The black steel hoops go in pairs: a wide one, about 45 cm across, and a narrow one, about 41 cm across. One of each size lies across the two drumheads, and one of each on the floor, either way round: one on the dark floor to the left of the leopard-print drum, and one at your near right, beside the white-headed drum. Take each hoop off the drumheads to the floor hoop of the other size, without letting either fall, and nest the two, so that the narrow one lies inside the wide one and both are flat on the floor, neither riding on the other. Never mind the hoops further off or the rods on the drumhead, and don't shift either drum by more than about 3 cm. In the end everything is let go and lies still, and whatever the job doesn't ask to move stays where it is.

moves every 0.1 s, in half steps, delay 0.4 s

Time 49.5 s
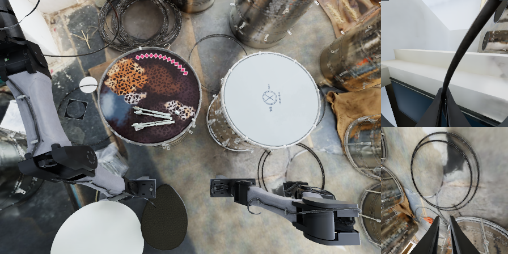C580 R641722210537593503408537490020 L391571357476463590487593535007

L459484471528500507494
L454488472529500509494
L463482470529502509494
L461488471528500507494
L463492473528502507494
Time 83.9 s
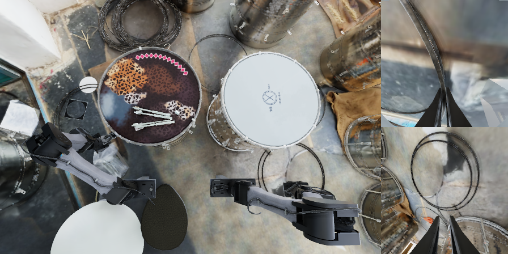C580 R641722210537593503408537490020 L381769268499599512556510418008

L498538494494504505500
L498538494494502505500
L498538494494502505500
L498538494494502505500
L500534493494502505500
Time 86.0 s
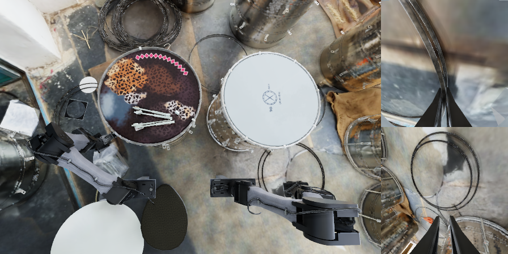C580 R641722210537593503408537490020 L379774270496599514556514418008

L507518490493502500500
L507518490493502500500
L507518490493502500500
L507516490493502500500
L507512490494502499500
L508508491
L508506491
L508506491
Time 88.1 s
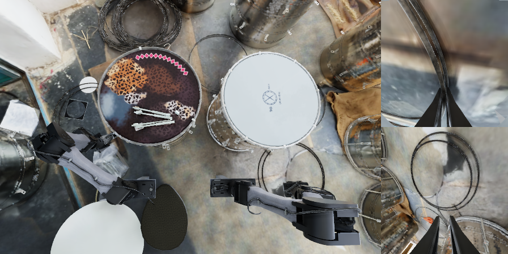C580 R641722210537593503408537490020 L379776270494599513555514418008

L509488486
L506490491
L504492492
L506492491499502498500
L506492488
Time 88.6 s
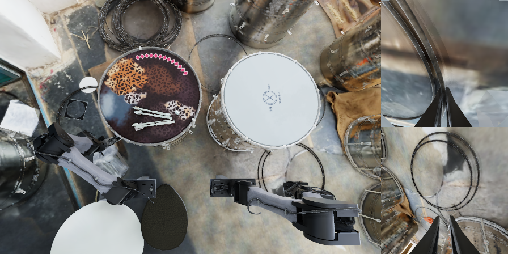C580 R641722210537593503408537490020 L384776265495599510555511417008

L508492487
L509494486
L507496490
L505498494500502497500
L503500498
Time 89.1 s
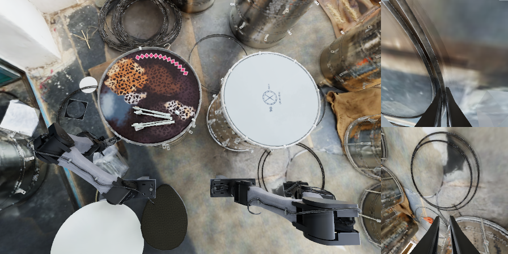C580 R641722210537593503408537490020 L384776265494599511555512417008

L500502503
L498504507
L496504505
hold
hold
L501496502
L501496502
L501496502
L501496502
L501496502
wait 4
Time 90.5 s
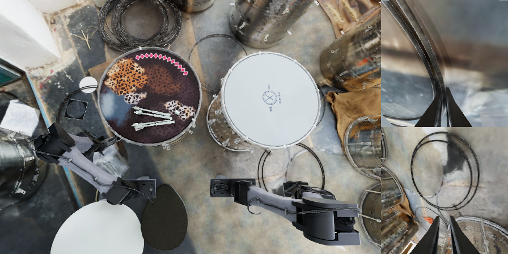C580 R641722210537593503408537490020 L383777265495599511555512417008

hold
L501496502500500500514
L501496502500500500512
L501496502500500500508
L497496502
L495496504
L494496505
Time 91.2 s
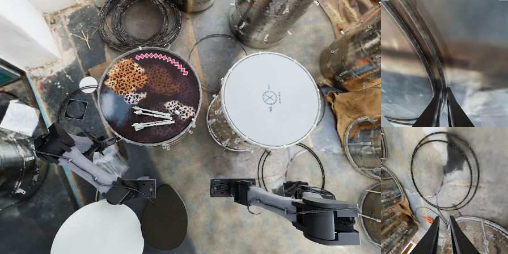C580 R641722210537593503408537490020 L384777265495599510554511417015

L495462506504496502500
L495428506504496502500
L489388513508496504500
L481366521513496508500
L476364535522496513500
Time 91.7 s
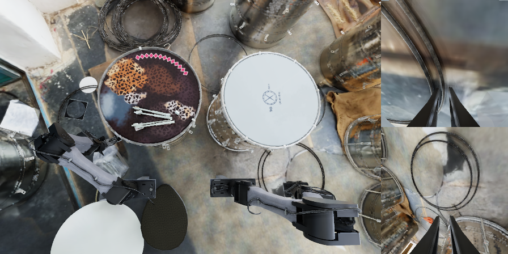C580 R641722210537593503408537490020 L384777264496600509553510416019

L481372539529496516500
L488378538529496513500
L487378539530496510500
L484376542527496510500
L489380536525496507500
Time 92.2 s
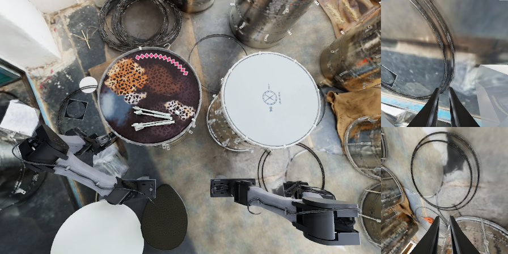C580 R641722210537593503408537490020 L380755267490598515552518416019

L499398526520496503500
L507416517516496498500
L514450509511496494500
L516476505510496493500
L514490505508494494500
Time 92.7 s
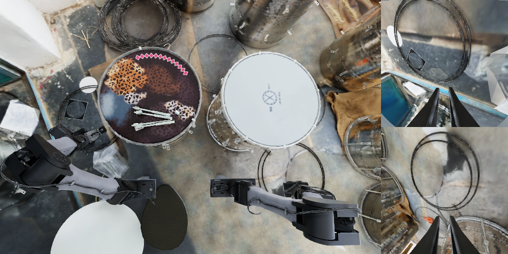C580 R641722210537593503408537490020 L375731274479594528548535420019

L510492507509494496500
L507492510510494497500
L506490511510494497500
L506490511512494499500
L506490511512494499500
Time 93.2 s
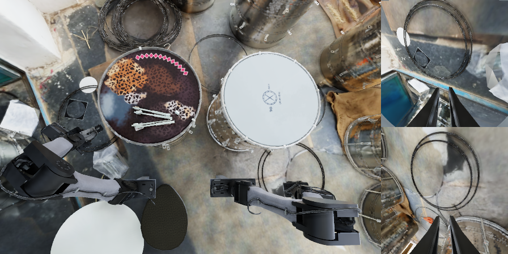C580 R641722210537593503408537490020 L375724274480594529548535420019

L504490512512494499500
L502488513512494499500
L501488514512494499500
L501488514512494499500
L501488514512494499500
L501488514512494499500
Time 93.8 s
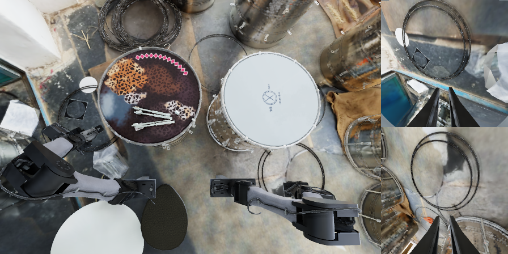C580 R641722210537593503408537490020 L376724274481594528549534420019

L501488514512494499500
L501488514512496499500
L501490512510496500500
L499492508507498502500
L496494508507498502500
L494492509505500504500
L493492510505500504500
L492492509505500504500
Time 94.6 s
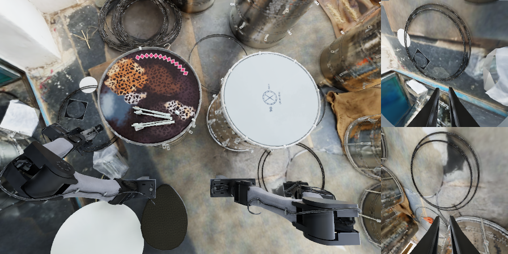C580 R641722210537593503408537490020 L377724274482594530551535421019

L492492509505500504500
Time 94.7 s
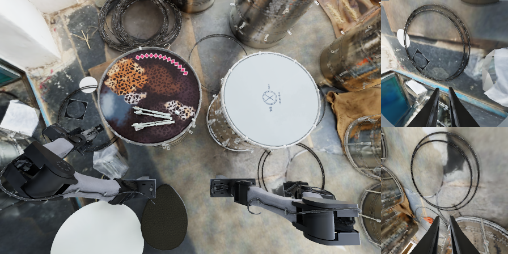C580 R641722210537593503408537490020 L378724274483594530551535422019

done
